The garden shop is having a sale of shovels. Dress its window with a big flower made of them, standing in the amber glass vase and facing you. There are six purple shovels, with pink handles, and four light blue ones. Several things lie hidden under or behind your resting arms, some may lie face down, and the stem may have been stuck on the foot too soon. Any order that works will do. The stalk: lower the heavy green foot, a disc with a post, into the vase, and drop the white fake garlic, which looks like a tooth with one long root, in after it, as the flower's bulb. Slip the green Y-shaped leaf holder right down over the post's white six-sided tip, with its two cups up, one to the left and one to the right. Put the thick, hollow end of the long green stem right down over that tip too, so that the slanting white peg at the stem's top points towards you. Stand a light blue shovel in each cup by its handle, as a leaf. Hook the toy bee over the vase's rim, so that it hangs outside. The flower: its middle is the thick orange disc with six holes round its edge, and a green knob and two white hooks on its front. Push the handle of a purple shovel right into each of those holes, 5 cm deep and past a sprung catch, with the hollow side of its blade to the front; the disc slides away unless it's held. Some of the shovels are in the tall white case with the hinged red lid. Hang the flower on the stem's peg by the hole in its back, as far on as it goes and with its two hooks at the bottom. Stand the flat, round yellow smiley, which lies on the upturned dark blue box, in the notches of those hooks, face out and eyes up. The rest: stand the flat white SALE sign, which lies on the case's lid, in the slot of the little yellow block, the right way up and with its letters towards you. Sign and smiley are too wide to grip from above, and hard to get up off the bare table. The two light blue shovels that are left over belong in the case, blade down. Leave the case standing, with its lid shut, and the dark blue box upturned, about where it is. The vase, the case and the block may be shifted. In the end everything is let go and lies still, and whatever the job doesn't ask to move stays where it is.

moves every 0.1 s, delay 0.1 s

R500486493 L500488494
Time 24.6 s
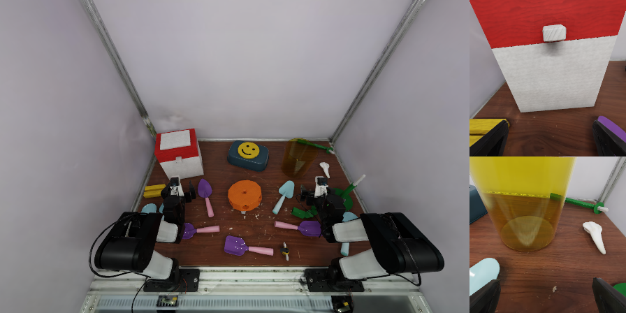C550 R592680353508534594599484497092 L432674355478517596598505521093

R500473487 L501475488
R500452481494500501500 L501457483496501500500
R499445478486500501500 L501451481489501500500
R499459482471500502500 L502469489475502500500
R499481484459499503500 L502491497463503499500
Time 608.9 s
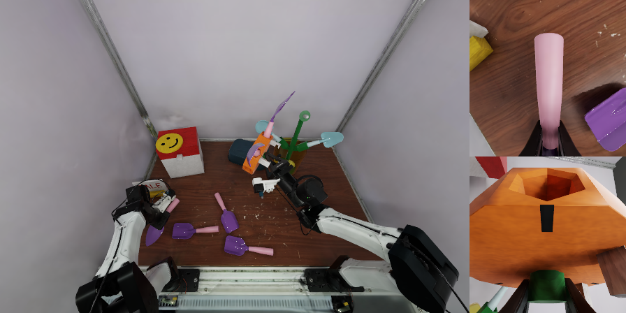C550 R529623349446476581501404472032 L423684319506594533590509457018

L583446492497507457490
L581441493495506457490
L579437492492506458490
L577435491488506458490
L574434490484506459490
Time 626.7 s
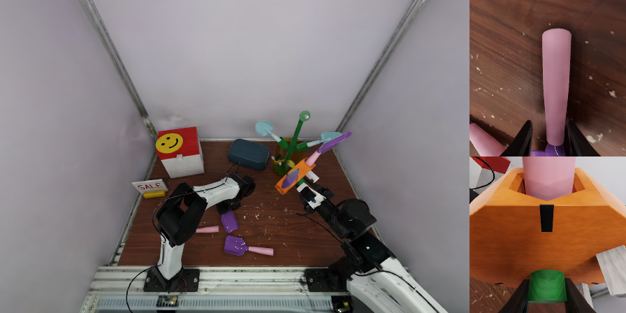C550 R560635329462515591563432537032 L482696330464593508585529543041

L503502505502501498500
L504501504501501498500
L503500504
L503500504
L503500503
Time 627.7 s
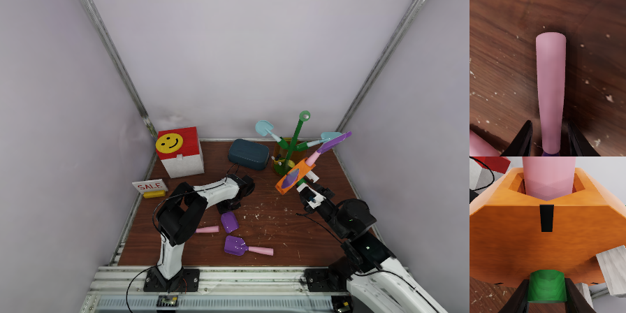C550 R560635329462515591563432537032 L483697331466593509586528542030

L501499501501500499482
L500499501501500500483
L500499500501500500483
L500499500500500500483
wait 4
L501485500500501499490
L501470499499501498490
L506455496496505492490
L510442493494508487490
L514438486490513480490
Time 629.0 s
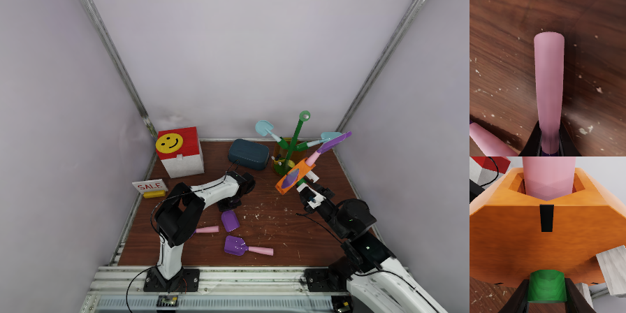C550 R560635329462515591563432537032 L484691331470595508588525540018

L516440480487517476490
L519446473486521473490
L521448469486523471490
L525450467488525469490
L527451468490526467490
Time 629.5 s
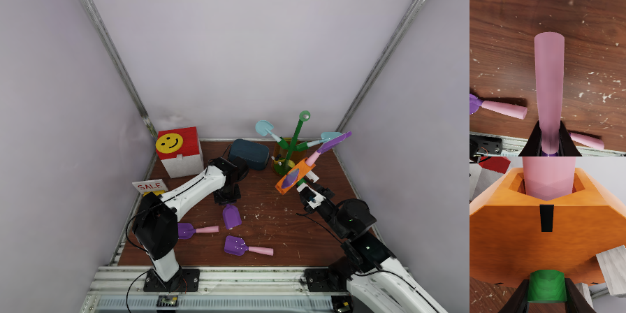C550 R560635329462515591563432537032 L490673327497600501597503523018

L529453469493527466490
L530455470495527465490
L531457472498527463490
L532457473499526462490
L531461475501525461490
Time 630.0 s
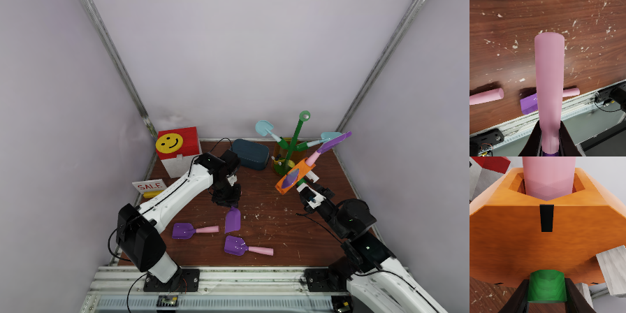C550 R560635329462515591563432537032 L499659318535593486593464493018

L531465475502525461490
L531470477503524460490
L531470479504524459490
L530472481506523457490
L528473482507522456490
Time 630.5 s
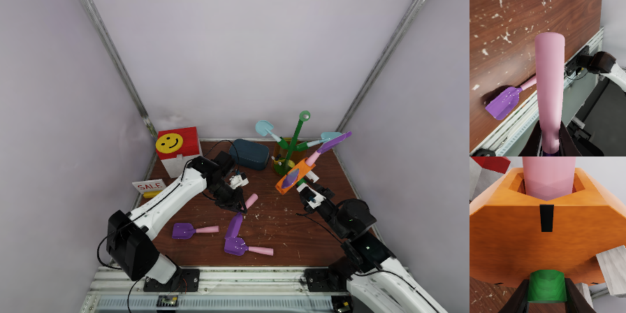C550 R560635329462515591563432537032 L509652309563572471566431472018

L526476484507519457490
L524476487507517458490
L527475498507512466490
L531473508506509473490
L526477509505506480490
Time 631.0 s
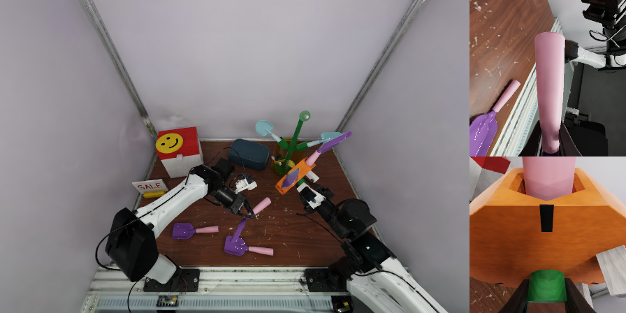C550 R560635329462515591563432537032 L517650306579547460531414460018

L519482506503505486490
L512484500502504489490
L509484499502503491490
L508485499502503491490
L508485498501503492490
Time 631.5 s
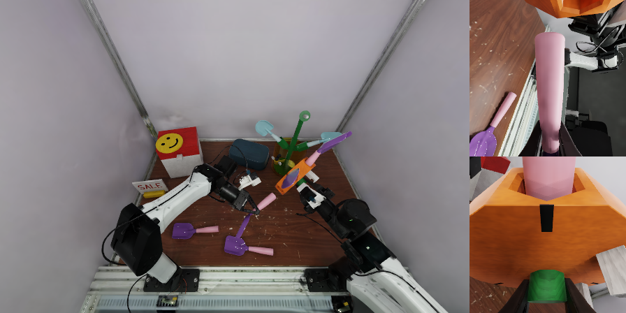C550 R560635329462515591563432537032 L521648308582541460523412457018

L506487498501503493490
L504491499501502495490
L502496500
hold
hold
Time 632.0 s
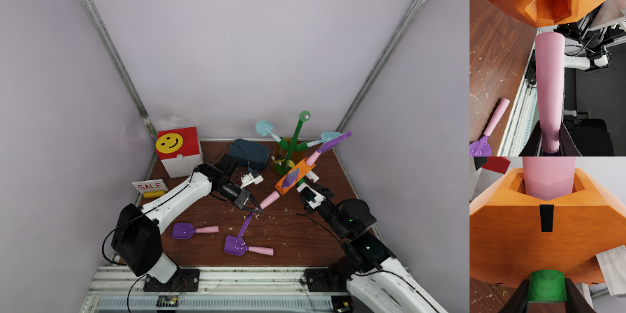C550 R560635329462515591563432537032 L523645308583536458516412456018

hold
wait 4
L502499501499499502490
L505496501
L508495503
L508496505499498502490
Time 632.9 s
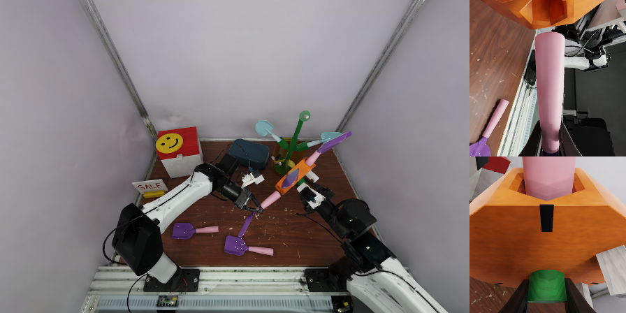C550 R560635329462515591563432537032 L524644308583535457515412456018

L505499506499498503490
L505501507499498503490
L506502507499498503490
L506503507499498503490
L506503507499498503490
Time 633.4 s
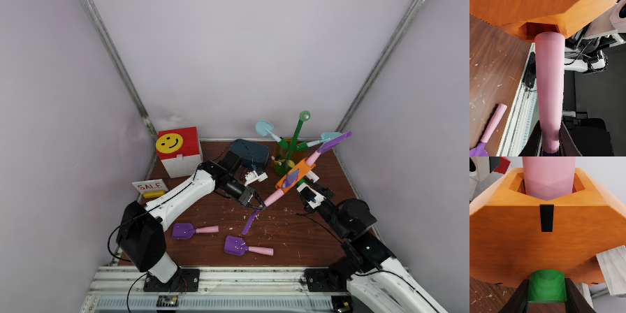C550 R560635329463515592563432537032 L527642309583535457515411456018

L504503507500498503490
L503502505501498502490
R497500499 L501502504501498502490
R498500499 L501502504501498502490
R498500499 L501503504501498502490
R498500499 L501502504501498502490
R498500499 L500503504
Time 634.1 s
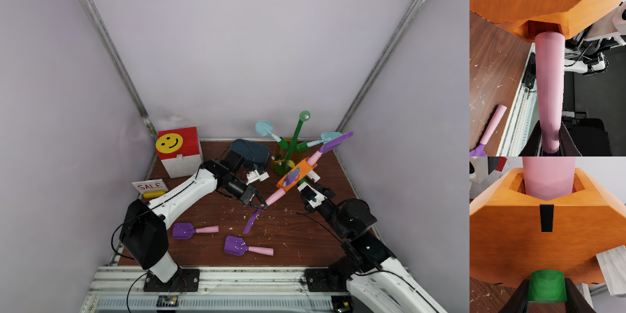C550 R561635329465515592564431535032 L528643310583535457515411457018

R498500499 L500502504
R497500499 L500502503
R498500499 L500501503
hold
hold
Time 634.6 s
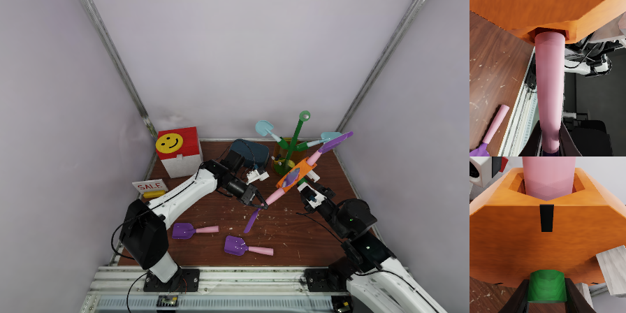C550 R561635329464515592563431536032 L528643311583537458517412457018

L498499502
L497499503
L497498504
L496498504
L496500502
R502502501 L495501500
R503502501 L497501498
R503502501 L498501497
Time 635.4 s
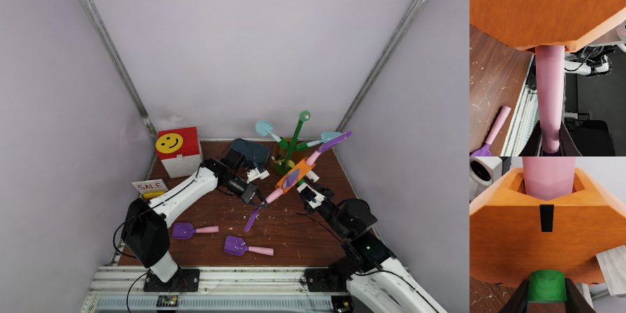C550 R560635329462514591563432537032 L528643312583537459517412455018

R503502501 L498501497
R502502501 L498502497
R502502501 L498502497
R502502501 L498502497
R502502501 L498502497
R502502501 L498502497
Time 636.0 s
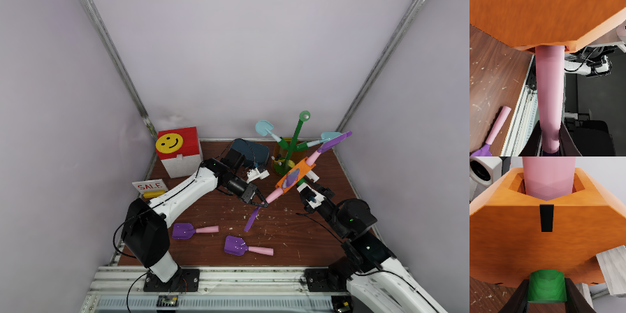C550 R560635329462514591563432537032 L528643312583537459517412455018

R502502501 L498502497
L498502497
L498501497
L498500497
L499500498
L499500498
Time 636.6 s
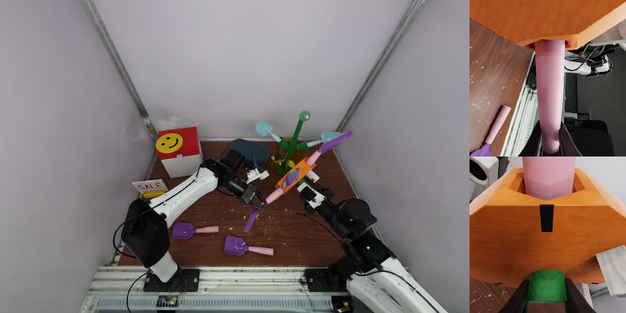C550 R560635329463515592563432537032 L528643312583537458517412456018

L499499498
L499499499
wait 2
R497500499500498500490 L500499500
R495500498500497499490 L501499502500500499490
R493501497500496499490 L503498504
R492501496500495500490 L506498506
R491501496500494500490 L508497508
R490502495499494499490 L511496511501500498490
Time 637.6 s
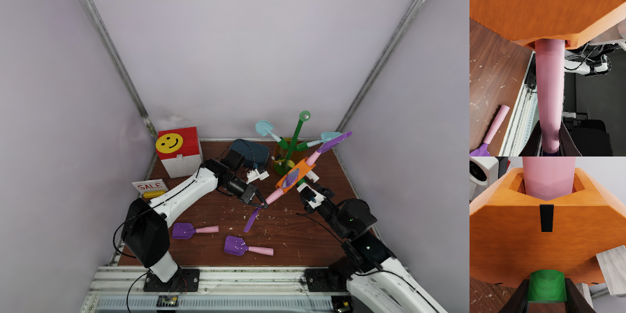C550 R560635329462515591563432537032 L528643311583536458517411457018

R491502495499494499490 L513496512
R492502495499495499490 L515496513
R492502495499494499490 L516496514
R491503495499494499490 L516496515
R489503495499493499490 L514497514503499499490
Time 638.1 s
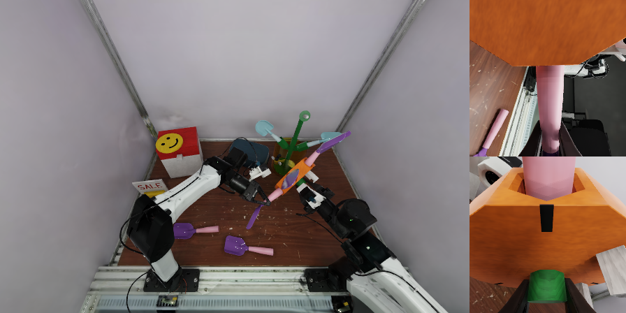C550 R560635328461515591562432538032 L530642314583535457516411458018

R487503494499492499490 L513497514504499499490
R487503493499491499490 L513497514504499500490
R486503493499491499490 L514498514504499500490
R485503492499490499490 L514498514504498499490
R484504491499490499490 L513498514504498499490
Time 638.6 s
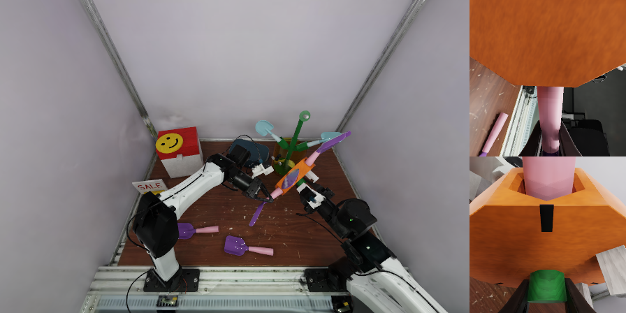C550 R560635328461515591562432538032 L533641316583535456516410458018

R484504491499490499490 L513498514505498499490
R485504492499490499490 L512499513505499499490
R486505493499491499490 L510499512505499499490
R488504493499492499490 L509500511505499499490
R488504493499492499490 L509500511505499499490
